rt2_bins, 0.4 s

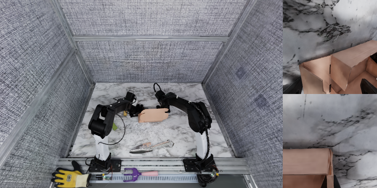R 369 -94 22, 8 5 -100, 6 -100 -4, 5. L 367 75 37, 13 -59 -79, 8 -79 60, 80. Camera -124 72 881, 64 0 -77, 0 -100 0

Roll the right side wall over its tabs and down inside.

0 128 128 128 128 128 128 247 128 128 128 128 128 128 35
